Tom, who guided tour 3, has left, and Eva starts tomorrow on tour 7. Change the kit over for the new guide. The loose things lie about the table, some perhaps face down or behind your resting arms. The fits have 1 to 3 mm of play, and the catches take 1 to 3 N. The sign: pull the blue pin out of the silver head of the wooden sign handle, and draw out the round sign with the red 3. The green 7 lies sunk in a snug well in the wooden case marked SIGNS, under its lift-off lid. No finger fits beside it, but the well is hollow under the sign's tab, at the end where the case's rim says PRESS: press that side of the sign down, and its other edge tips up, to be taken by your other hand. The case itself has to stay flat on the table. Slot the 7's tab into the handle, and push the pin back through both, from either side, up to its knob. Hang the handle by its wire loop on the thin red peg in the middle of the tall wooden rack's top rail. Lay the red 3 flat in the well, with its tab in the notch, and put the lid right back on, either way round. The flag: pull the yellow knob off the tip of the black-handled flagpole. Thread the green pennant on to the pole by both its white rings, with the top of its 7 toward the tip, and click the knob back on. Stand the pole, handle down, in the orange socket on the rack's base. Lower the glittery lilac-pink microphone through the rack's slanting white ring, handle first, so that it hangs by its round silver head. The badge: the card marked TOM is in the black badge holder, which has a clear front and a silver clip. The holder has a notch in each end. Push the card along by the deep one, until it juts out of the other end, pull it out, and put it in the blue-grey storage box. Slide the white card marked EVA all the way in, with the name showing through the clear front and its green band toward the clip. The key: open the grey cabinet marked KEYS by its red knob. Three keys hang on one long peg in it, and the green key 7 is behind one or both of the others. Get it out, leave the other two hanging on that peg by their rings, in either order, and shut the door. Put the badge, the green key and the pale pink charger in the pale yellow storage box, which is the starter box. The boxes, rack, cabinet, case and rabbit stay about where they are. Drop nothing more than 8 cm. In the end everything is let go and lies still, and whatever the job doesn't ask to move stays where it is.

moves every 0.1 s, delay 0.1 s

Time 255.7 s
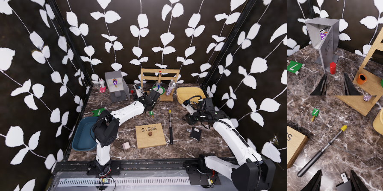C550 R573678353465582545580501560046 L485661392443525579581499559029

L491508513
L492508513
L492510513
L495511509498502500500
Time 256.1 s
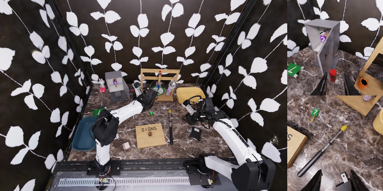C550 R573678353465582545580501560046 L482662395443524578580498559029

L497512506497502500500
L499510504497502500500
L499510503497502500500
L499509503498502500500
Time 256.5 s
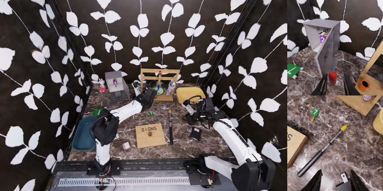C550 R573678353465582545580501560046 L481663396442524578580499560029

L499508502498502500500
L498507502
L499504501
hold
